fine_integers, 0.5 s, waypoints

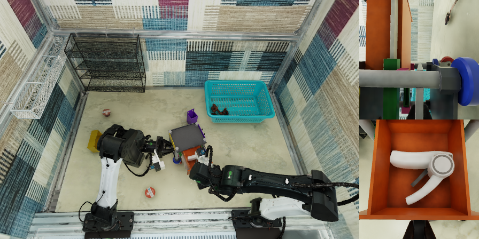R 161 -79 123, 54 20 -81, 33 -94 -1, 11. L 298 28 78, -9 -100 0, -1 0 -100, 6. Camera -168 33 982, 57 -3 -82, -2 -100 1
16119,-7945,12301,-28488,-4820,-9066,1089,29760,2837,7795,-862,-21720,21659,551

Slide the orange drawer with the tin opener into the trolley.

16777,-7798,12275,-28508,-4949,-9143,0,29902,2830,7797,-774,-21764,21702,0
